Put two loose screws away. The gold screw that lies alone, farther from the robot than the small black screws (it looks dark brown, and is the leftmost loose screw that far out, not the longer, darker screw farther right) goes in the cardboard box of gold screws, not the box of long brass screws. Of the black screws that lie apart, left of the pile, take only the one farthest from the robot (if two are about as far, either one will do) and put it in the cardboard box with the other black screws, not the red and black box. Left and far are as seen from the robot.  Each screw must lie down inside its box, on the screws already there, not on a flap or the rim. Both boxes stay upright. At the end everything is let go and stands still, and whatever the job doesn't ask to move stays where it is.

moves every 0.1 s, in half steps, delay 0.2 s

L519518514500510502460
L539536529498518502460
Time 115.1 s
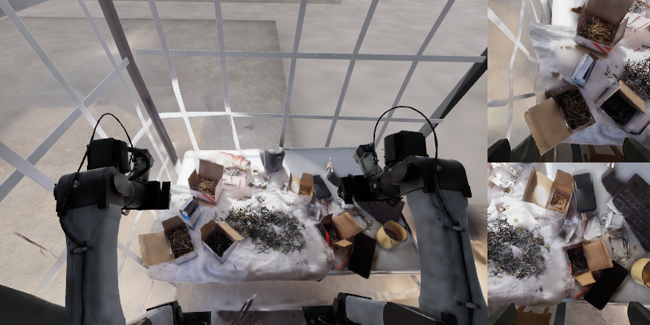C549 R580629336497591542600499508092 L437626329499589546600499504092

L553552538497524504460
L540538525498518502473
L540540525495518503484
L544544532497522504500
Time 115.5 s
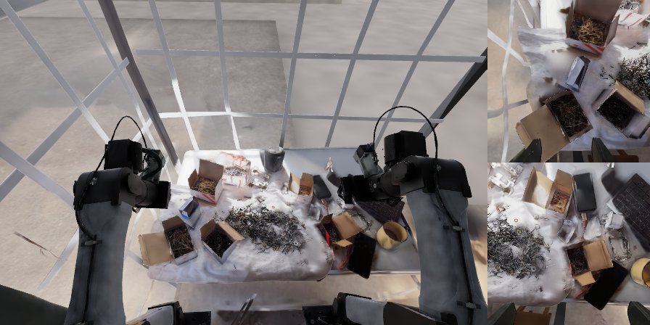C549 R580629336497591542600499508092 L443632334503589545600500494029

L557556539497528504500
L540544525495520503500
L540542525495522503500
L544542532499524504500
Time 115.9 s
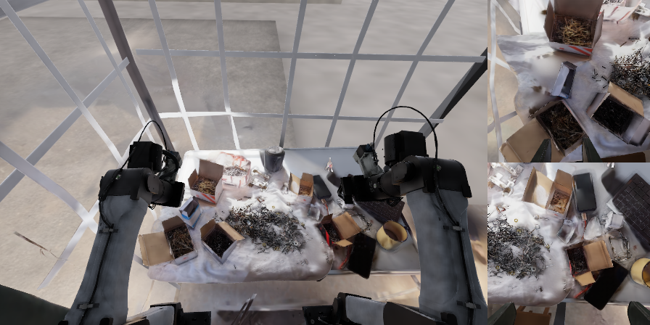C549 R580629336497591542600499508092 L450640339507590542598500482026

L558556537497530505500
L543544521495522503500
L542544523497524504500
L547542530499526504500
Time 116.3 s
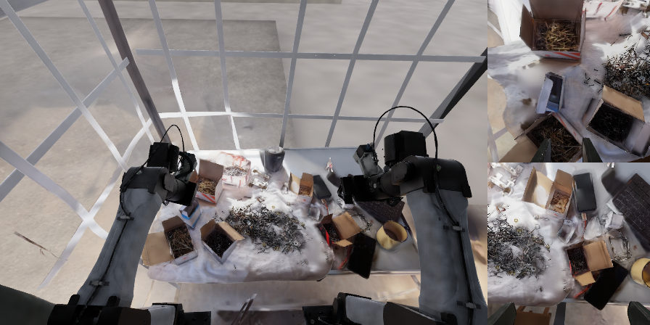C549 R580629336497591542600499508092 L457647344511591540596502471026

L562556535497532504500
L546546522495524503500
L547544520495524503500
L554542526498528502500
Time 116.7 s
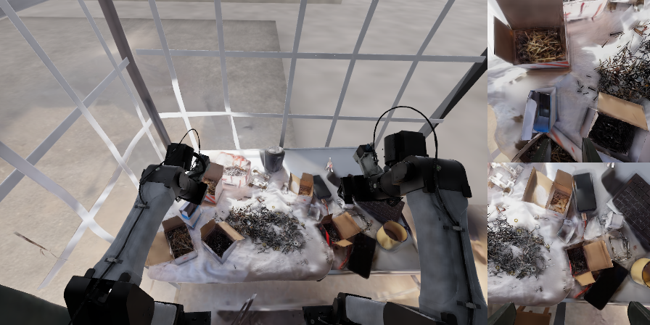C549 R580629336497591542600499508092 L464654350513592538591503460026

L564554534498532502500
L548542522496526501500
L551540521498526500500
L557540528500530500500
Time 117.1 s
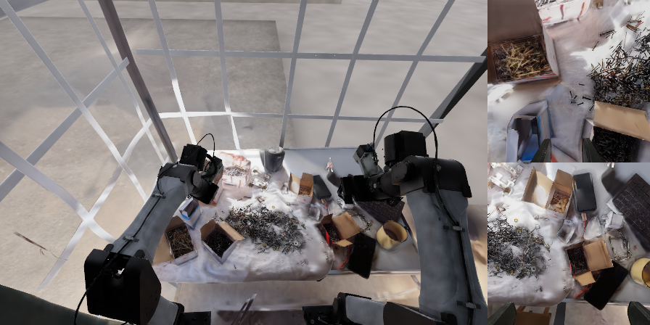C549 R580629336497591542600499508092 L471661354515593534586504449026

L570550535498534500500
L554536526498526500500
L554526534502528498500
L560518543507530497500
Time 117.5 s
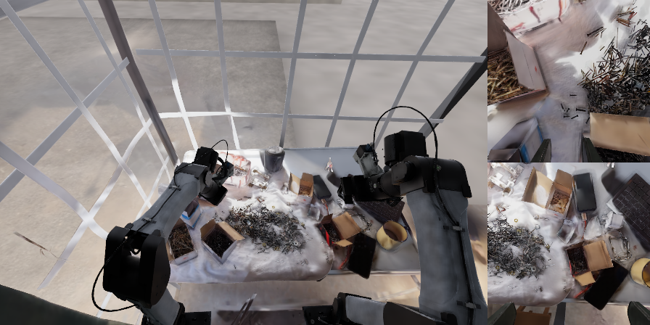C549 R580629336497591542600499508092 L478671358517595527579503439026

L573530550505536497500
L557526532501528496500
L554528536503528496500
L556526546505530497500
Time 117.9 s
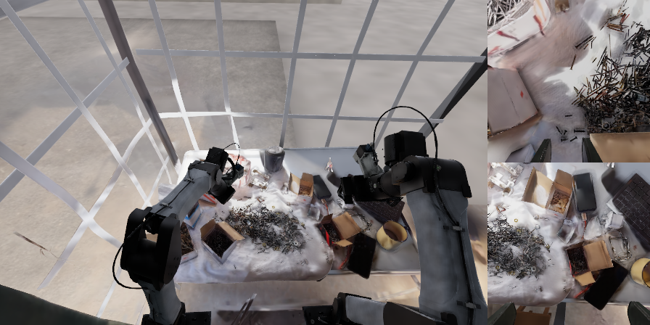C549 R580629336497591542600499508092 L485678363519595524570504429026

L563534552505534497500
L552530535503530496500
L541526531503526496500
L534516534505524495500
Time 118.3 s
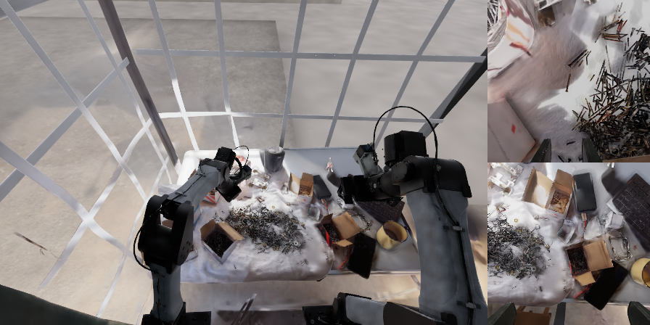C549 R580629336497591542600499508092 L491685368521596520561503421026

L531514535505522495500
L528516530503520495500
L527514526503518495500
L524508523503514495500
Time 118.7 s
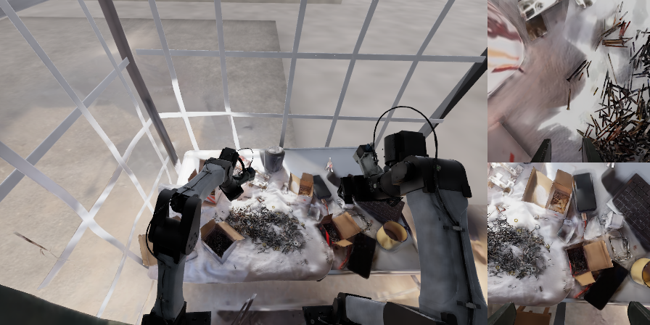C549 R580629336497591542600499508092 L493690372522596518554504416026

L522506521503512495500
L520506521503512495500
L521506519501512494500
L519508518501512494500
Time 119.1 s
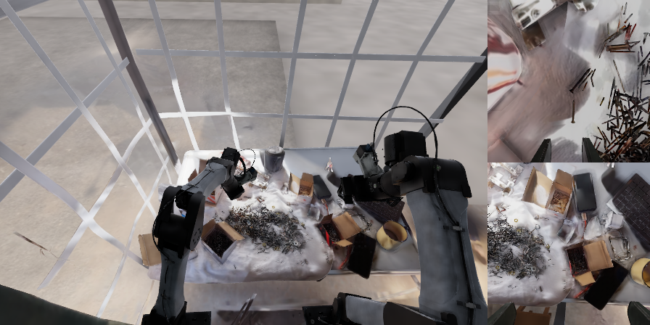C549 R580629336497591542600499508092 L494692375523596518550504413026

L518504514501510494500
L514500509501508494500
L513494507501506494500
L513494507501504494500
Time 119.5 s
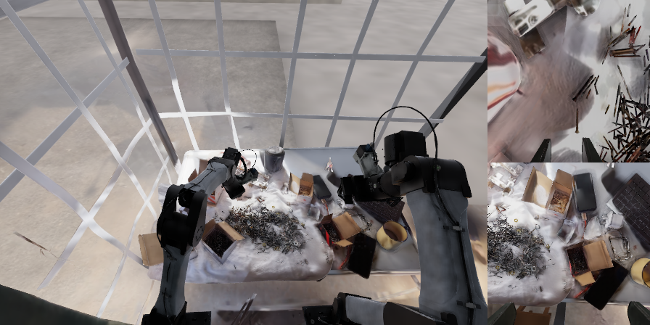C549 R580629336497591542600499508092 L495694376524596517547504412026

L513494507501504494500
L513494507501504494500
L511496506
L507498504
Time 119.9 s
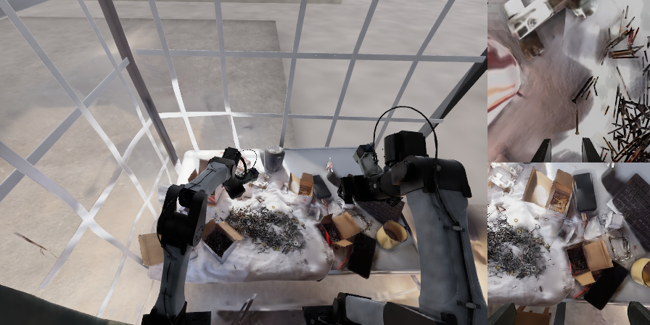C549 R580629336497591542600499508092 L496693377525595517546504411026

hold
hold
hold
hold
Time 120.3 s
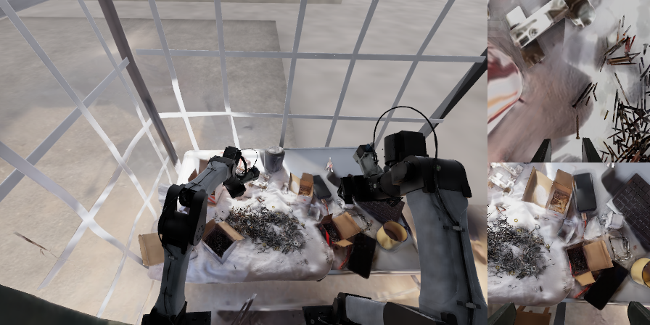C549 R580629336497591542600499508092 L497693377527595517545503411026

L497518495495500503500
L496532491493502505500
L496542489491504504500
L496530491493504503500
L496524491495504503500
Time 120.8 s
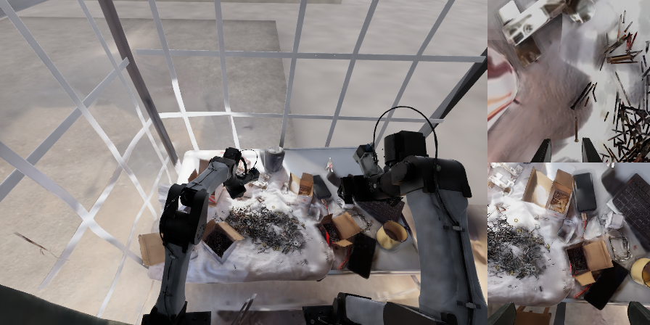C549 R580629336497591542600499508092 L496697376526596514544501410026

L498518491495504503500
L496520489495502503500
L496520491495502503500
L498518491
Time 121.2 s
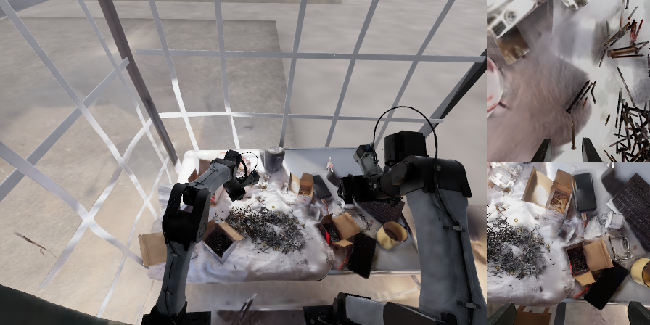C549 R580629336497591542600499508092 L496700375525596511543499410026

L498520491495502503500
L496524489493502503500
L496524489493502503500
L497514493
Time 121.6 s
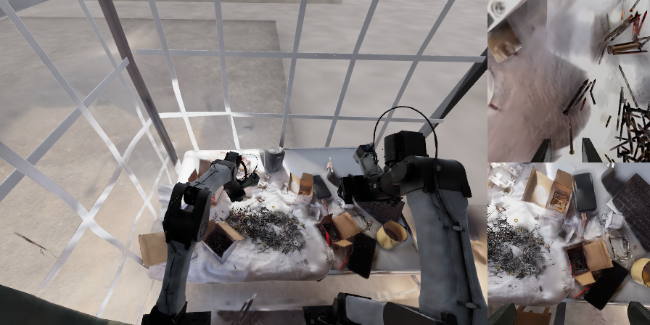C549 R580629336497591542600499508092 L496702375524597509542498409026

L497510495
L497510495
L499510494
L499510494
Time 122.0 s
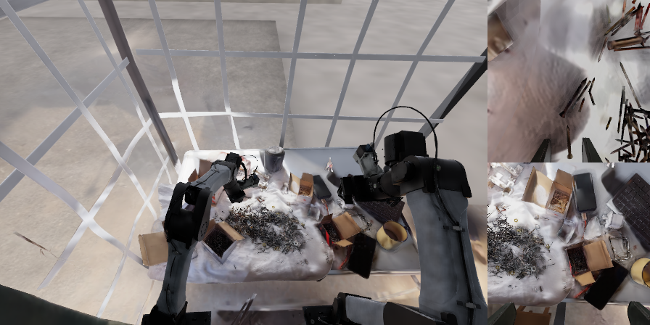C549 R580629336497591542600499508092 L496703374524597508542497409026

L499510496
L499510496
L499510496
L499510496
L499510496
L499508496
L499508496
L499508496
L499508496498500502474
L499508496498500502474
L499508494498500500492
L497508493
L498508491
